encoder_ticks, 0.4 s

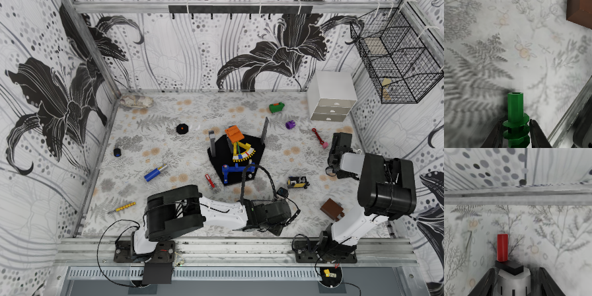R joints -12 99 42 -7 34 69, 313 -465 27, 25 -63 -74, -97 -10 -24, 47. L joints -79 114 65 -4 -1 -45, 99 -160 21, 15 -56 -81, -60 -70 38, 26. Camera -125 39 903, 52 1 -86, 0 -100 -1
1915,3177,2528,1973,2439,2830,47,1146,3350,2785,2000,2042,1538,26

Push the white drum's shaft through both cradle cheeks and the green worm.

1914,3178,2525,1983,2424,2823,48,1146,3350,2785,2000,2042,1538,0
